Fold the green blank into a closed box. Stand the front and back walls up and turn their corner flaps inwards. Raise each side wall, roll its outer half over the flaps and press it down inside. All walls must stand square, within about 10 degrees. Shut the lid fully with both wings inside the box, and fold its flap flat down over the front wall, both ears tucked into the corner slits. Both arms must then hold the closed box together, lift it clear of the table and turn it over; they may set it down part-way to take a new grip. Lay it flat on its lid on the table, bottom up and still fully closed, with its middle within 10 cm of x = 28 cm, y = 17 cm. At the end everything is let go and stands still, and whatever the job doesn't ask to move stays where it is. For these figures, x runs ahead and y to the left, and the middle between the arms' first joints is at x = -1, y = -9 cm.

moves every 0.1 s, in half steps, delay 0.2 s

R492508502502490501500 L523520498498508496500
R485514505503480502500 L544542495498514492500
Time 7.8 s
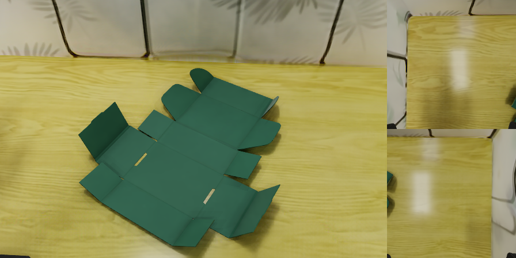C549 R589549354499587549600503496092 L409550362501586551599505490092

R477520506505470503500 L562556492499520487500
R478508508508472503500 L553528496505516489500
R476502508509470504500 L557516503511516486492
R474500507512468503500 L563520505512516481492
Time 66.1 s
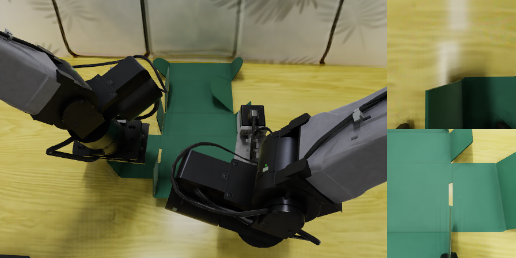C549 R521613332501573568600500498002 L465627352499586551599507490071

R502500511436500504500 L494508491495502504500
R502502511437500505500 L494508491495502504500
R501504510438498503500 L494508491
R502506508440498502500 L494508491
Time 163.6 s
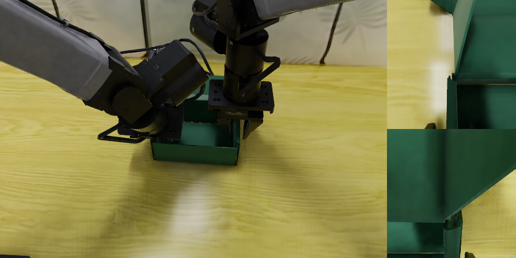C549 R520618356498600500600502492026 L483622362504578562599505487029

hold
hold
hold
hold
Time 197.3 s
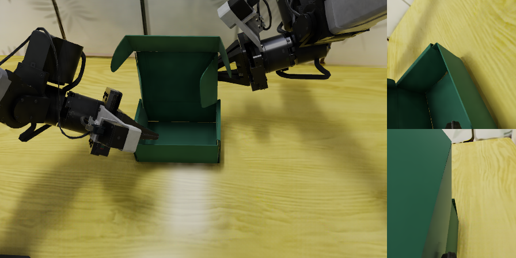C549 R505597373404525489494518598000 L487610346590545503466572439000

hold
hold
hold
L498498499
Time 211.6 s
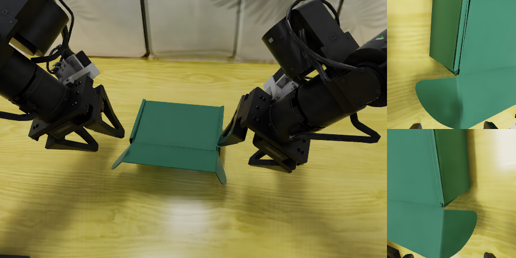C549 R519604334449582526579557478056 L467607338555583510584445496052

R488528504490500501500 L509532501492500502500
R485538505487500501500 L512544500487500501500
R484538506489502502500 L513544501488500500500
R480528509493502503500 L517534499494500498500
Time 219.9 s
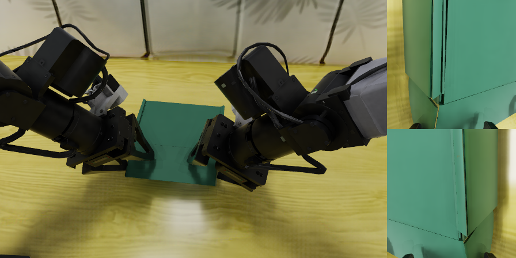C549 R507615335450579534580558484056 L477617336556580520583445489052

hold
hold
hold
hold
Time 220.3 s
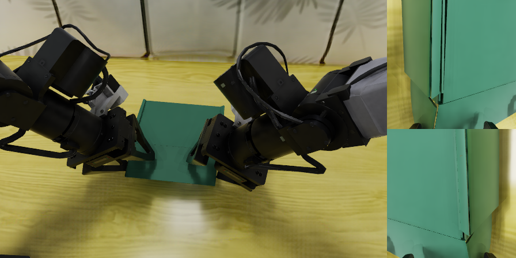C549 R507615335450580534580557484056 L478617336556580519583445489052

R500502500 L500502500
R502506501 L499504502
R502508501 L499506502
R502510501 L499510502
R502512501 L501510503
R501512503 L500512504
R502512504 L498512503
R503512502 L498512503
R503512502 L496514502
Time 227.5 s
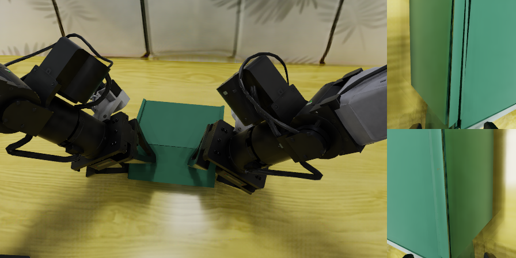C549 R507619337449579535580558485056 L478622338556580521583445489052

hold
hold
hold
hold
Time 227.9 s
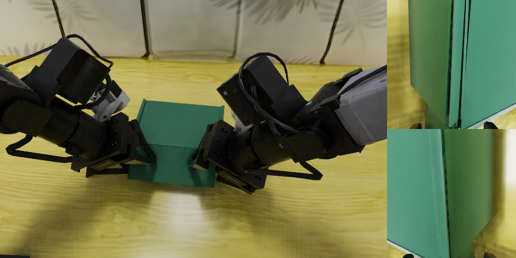C549 R507619337449579535580558485056 L478622338556580520583445489052

R511494490501504503500 L491492496
R519488481502508504500 L480484494
R513480475507516512505 L457470503
R497462479512522522505 L439454510
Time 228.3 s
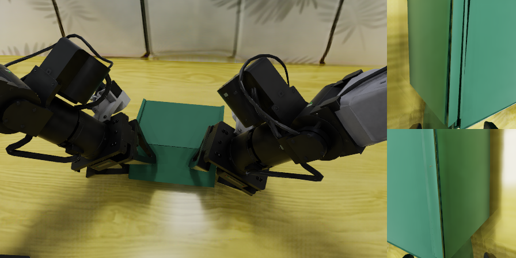C549 R510621334450580534580557483057 L476621338557580520582444489052

R487462491513520520500 L449462505
R485460497516526522505 L450458504496506502500
R484458499519530526505 L450446508497508501500
R486460500516526522500 L460448510
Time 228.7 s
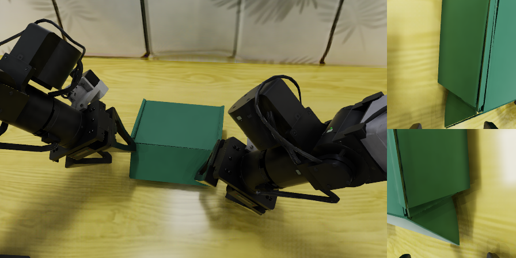C549 R510620329448576539576562480064 L467617341555581521583445492052

R486454503517530525505 L464448508500508500500
R485450505519534529505 L464454501499510502500
R472452503522536533509 L454452509498508499500
R457452511523542538506 L450448511500506500500
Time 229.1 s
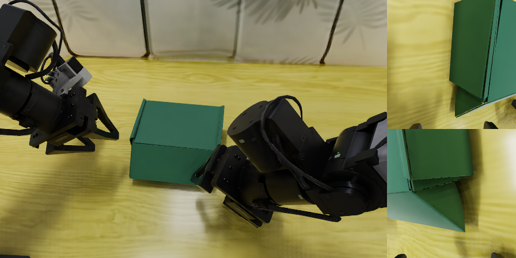C549 R509619326447570547570568478070 L461613344555581521583445492052

R445450522523546541509 L469460499498508499500
R444456524523548541506 L490470489498510499500
R445448526524550544510 L501480484497508498500
R439438528525550547507 L503482488497506498500
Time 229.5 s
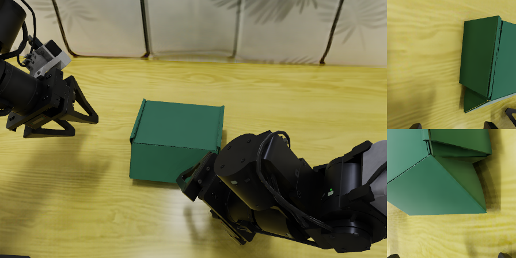C549 R504619323447561559560576475082 L455609347556580522583445491052

R438436529524548548505 L503480492
R443442533523546546500 L502480494
R448446533523544546500 L502482497
R449448531523542546500 L501486498
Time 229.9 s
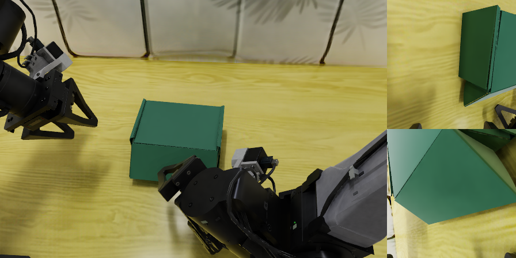C549 R496617324451547573545586474089 L455608345556580519583445490052

R450450525521540545500 L501492498
R455452521520538544500 L500494500
R465454518517532537500
R475460517514528530500
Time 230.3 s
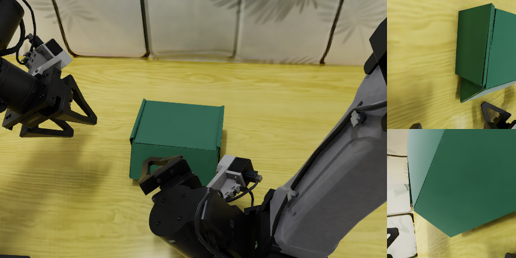C549 R488616327458532585526594478089 L455607345557580518582444490052

R480466516512524526500
R481472514509522523500
R481478511509520520500
R481478511509518520500
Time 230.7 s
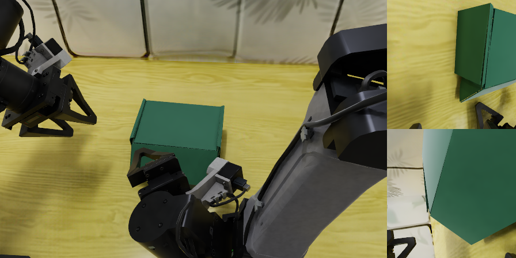C549 R486615329463526589518596480089 L455607345557580518582444490052

R481480511509518520500
R486482507508514517500
R490480505506512513500
R494478501504510512500
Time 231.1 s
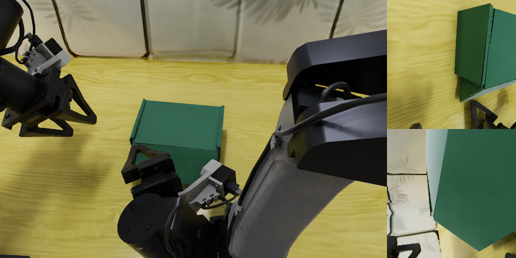C549 R484615331466522592512598482089 L455606345557580518582444490052

R494480501503508509500
R493480500503508509500
R493480500503508509500
R494484498502506508500
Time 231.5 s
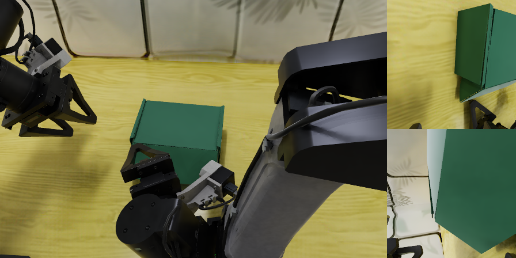C549 R484615331467520592510598482089 L455606345557580518582444490052

R497492498501504506500
hold
hold
hold
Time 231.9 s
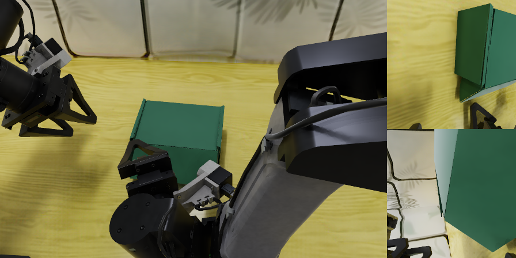C549 R483613331469518593506598483089 L455606345557580518582444490052

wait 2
R499506502
R499512502497502498500
R500516504495504497500
R501520506496506495500
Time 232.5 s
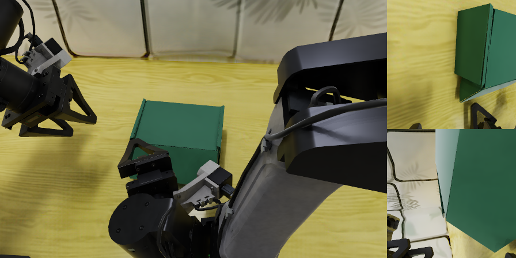C549 R482613331469518594504598483089 L455606345557580518582444490052

R505522510495504492500
R509522513497502491500
R508516517498502492500
R505514518498500492500
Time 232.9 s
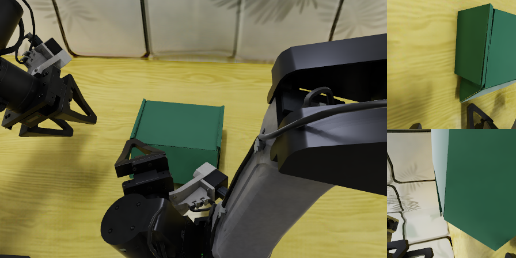C549 R481613331470519594503598481089 L455606345557580518582444490052

R505514522498500492500
R504512524498500492500
R500510519498498492500
R497510512498496492500
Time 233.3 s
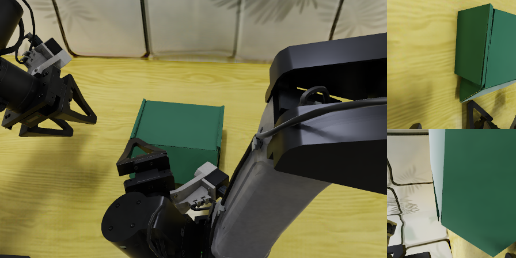C549 R482614333472519594503598481089 L455606345557580518582444490052

R497510508498496492500
R499510509498496492500
R499512509498496492500
R500512507498496492500
R500510507498496492500
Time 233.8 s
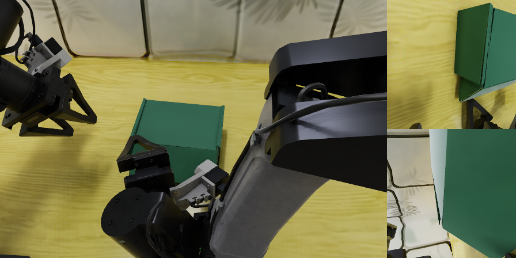C549 R482614334472519594503598481089 L455606345557580519582444490052

R499508502499496494500
R500506500
R501504498
R503504499
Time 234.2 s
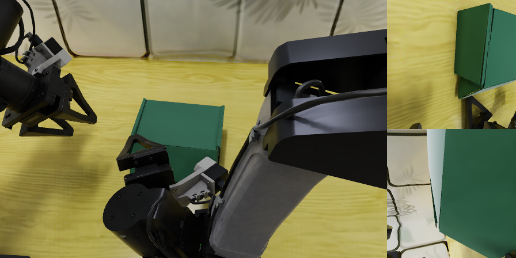C549 R482615335471520594506598481089 L455606345557580519582444490052

R504502500
R504502500
R504502500
R504502500
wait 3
R503498499
R502494501
R503492502
R502486504
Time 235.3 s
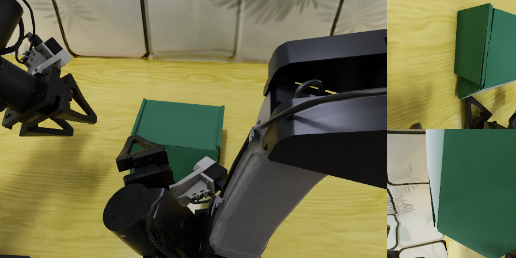C549 R482615335471521593507598480089 L455606345557580519582444490052

R500486504
R496484507
R494482510
R491480511
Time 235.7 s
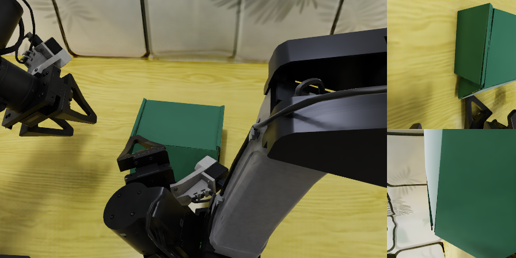C549 R482616335472521594508598480089 L455606345557580519582444490052

R488480511
R485480509
R484478506501500506500
R484478506503500507500
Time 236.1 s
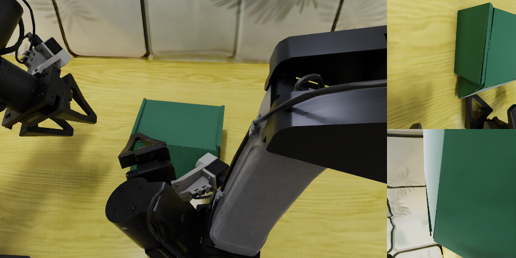C549 R483616337472522593510597480089 L455606345557580519582444490052

R483478504502500508500
R486478503502500508500
R486478503502500508500
R486478503502500508500
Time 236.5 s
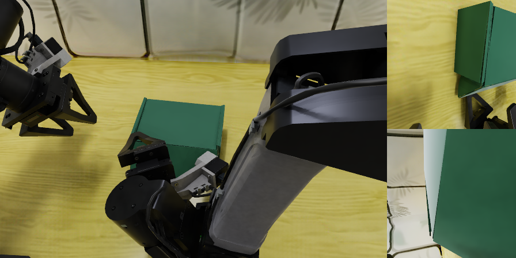C549 R482616337472522593510597480089 L455606345557580519582444490052

R486480503502500508500
R490484501501500506500
R494488501
R497490501
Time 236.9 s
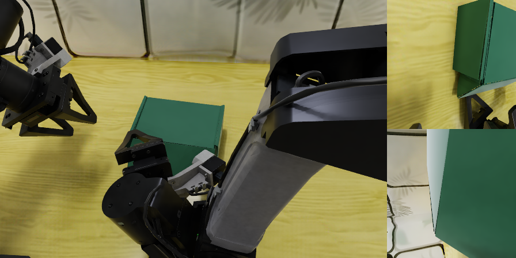C549 R481615338472521594508598480089 L455606345557580519582444490052

R498490499
R498490499
R497492501
R498492499
R498492499
R500492500
R500494500
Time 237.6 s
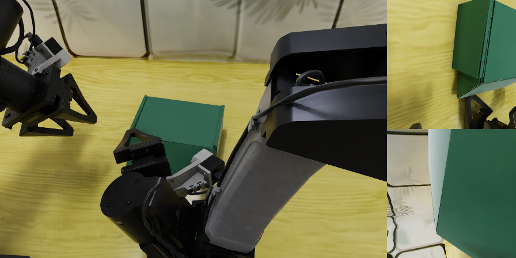C549 R481614338472521594508598481089 L455606345557580519582444490052

hold
hold
hold
hold
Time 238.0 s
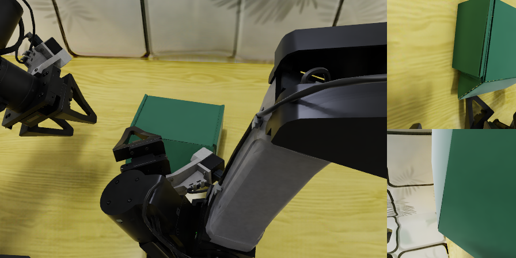C549 R481613338472521594507598481089 L455606345557580519582444490052

L515504524
L532510549
L546516570
L557528570
L563534564
L567536562
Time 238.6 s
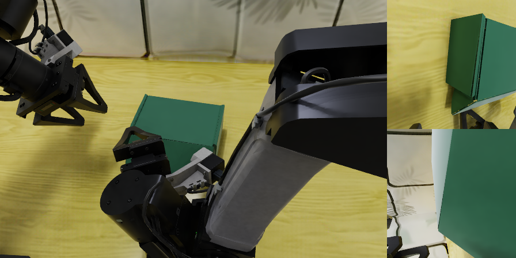C549 R481613338472521594507598481089 L462608355558580518582443489052

L551530550
L553538544502496504500
L555544533502496504500
L552548526
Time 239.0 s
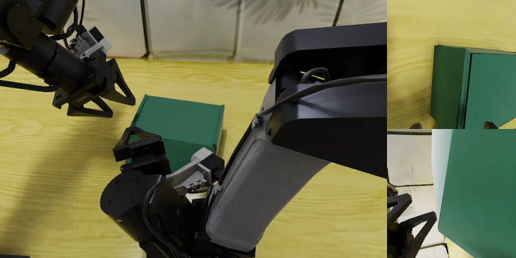C549 R481613338472521594507598481089 L471612361558579518581443489052

L533542519500496504500
L515532517502494504500
L509528513502496504500
L506534506
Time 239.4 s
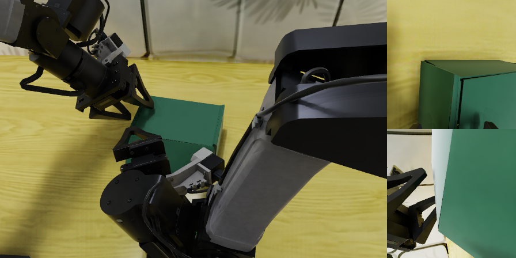C549 R481613338472521594507598481089 L476615364558579519581443489052

L503542499498498506500
L500546496496498507500
L499544490496500507500
L497542486495500508500
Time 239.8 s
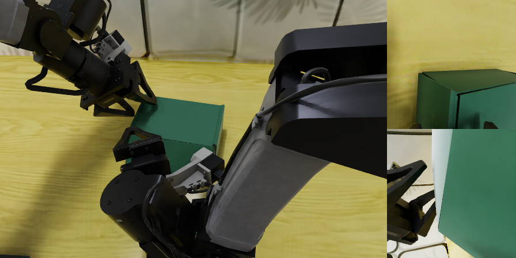C549 R481613338472521594507598481089 L477616366559578522581442489052

R500498500 L495540485493500507500
R501496498 L495542482493500507500
R499492497 L495542482493500507500
R499490497 L495542482492500509500
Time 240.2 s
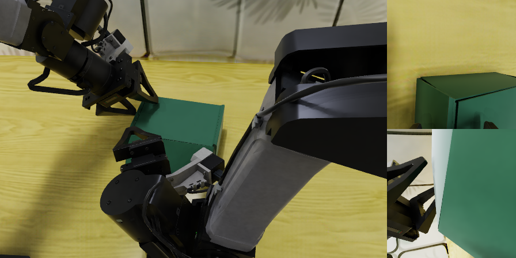C549 R481613338472521594507598481089 L477616366559578522581442488052

R500490496 L494536484492500509500
R500490496 L494522487494500506500
R500488496 L494522484494500506500
R500488496 L492522483493500507500
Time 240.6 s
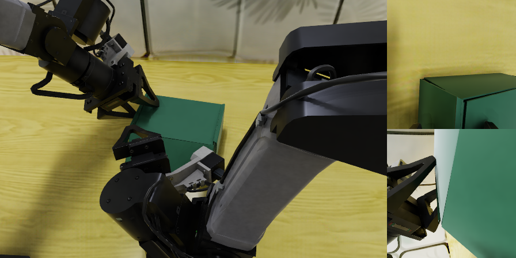C549 R481612338472521594507598481089 L477618367558578523581443488052

R499494497 L491522480491500506500
R499498502502502497500 L491520480491502506500
R500502504503502495500 L491518480490502505500
R498506503503502492500 L491518480490502505500
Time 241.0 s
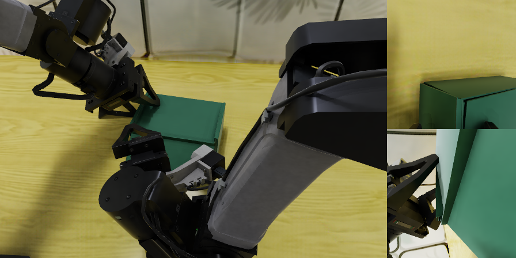C549 R481612338472521594508598480089 L478618367558578524581443488052

R494508506504500491500 L491518480491502506500
R491508506504502491500 L492518483491502506500
R489510510504502491500 L492518483491502506500
R486512510504502491500 L493518481490502505500
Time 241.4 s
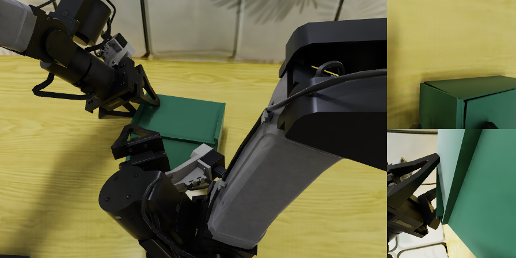C549 R480612338471521593511598481090 L478618367558578524581443488052

R491514511504502491500 L493518481491502503500
R499522509504504491500 L493512488495500504500
R502524508501504491500 L492512490495500504500
R503524507502504494500 L492510490495500504500
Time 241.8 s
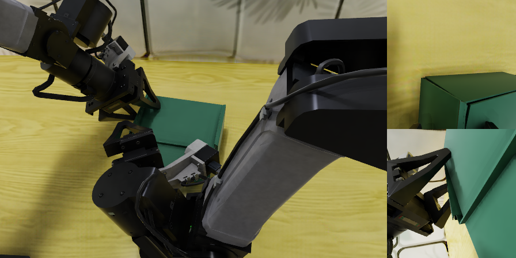C549 R479610338471520594512598483090 L478619366558578522581443489052

R503522507500504496500 L492512490495500504500
R503522507500504496500 L492512490495500504500
R503518507500504496500 L492510490495500504500
R502508504 L492510490495500504500
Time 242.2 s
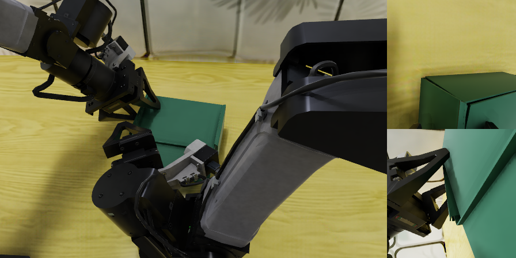C549 R479612338471520594514598483090 L478619366558578522581443489052

L492510490495500504500
L492512490495500504500
L492510490495500504500
L492510490495500504500
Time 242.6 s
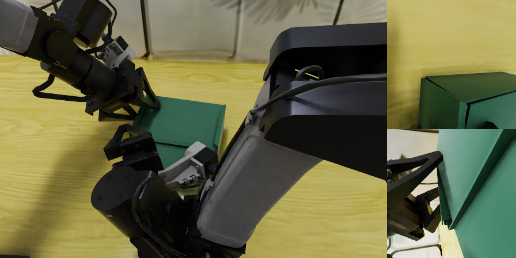C549 R479613339473520594515598483090 L478619366558578522581443489052

L492510490495500504500
L493504493495500504500
L493498493495500504500
L494492494495500504500
L493486496495500504500
L487466494495500504500
L480446494
L457436486
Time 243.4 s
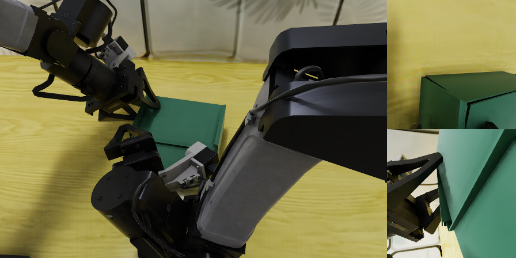C549 R479613339473520594515597483090 L478619365558579521582443489052

L435426482
L427412488510500495500
L432416480516502489500
L447422471518504488500
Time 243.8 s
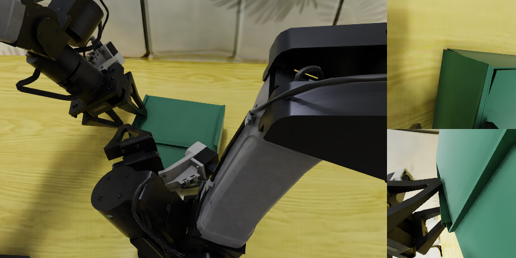C549 R479613339473520594515597483090 L468617359551585514586449496052

L462432466517506485500
L480436480517506485500
L490440489518506483500
L497444493521506482500
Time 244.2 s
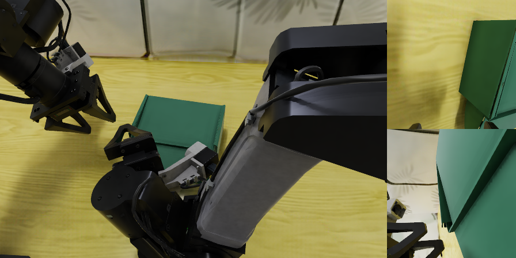C549 R479613339473520594515597483090 L458613351550586513587450496052

L498444496521504482500
L500444500521502482500
L503444507521502482500
L505446510521502482500
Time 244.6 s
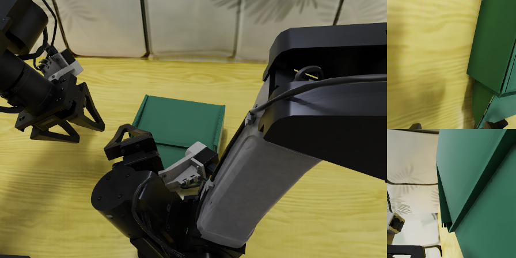C549 R479613339473520594515597483090 L455613346550586512587450495052

L505446510521502482500
L506446513521502482500
L506446513524502482500
L508448517524502482500
